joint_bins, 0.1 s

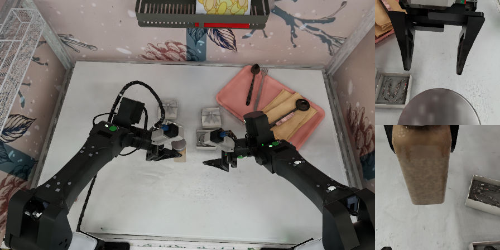R joints 23 96 57 -12 -52 -44, 306 -33 133, 5 88 -48, 100 -6 -1, 73. L joints -19 93 68 -37 55 56, 299 58 177, -1 -86 -51, -100 0 3, 44. Camera 34 15 882, 44 2 -90, 3 -100 -1

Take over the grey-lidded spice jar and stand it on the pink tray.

128 128 128 127 127 128 204 129 128 128 128 129 128 118
